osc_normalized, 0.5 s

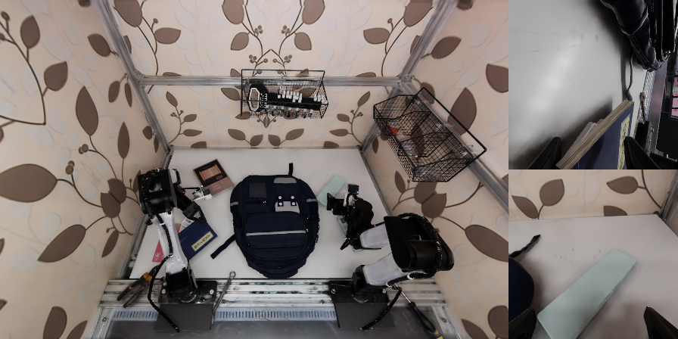R 356 -308 95, 95 1 -30, -1 -100 -5, 93. L 272 292 34, -44 -70 -57, -50 -34 80, 53. Camera -140 68 880, 64 0 -77, 0 -100 0

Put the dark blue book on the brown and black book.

[0.000, 0.000, 0.000, 0.000, 0.000, 0.000, -1.00, 0.007, 0.008, -0.011, -0.022, 0.014, -0.006, 0.67]
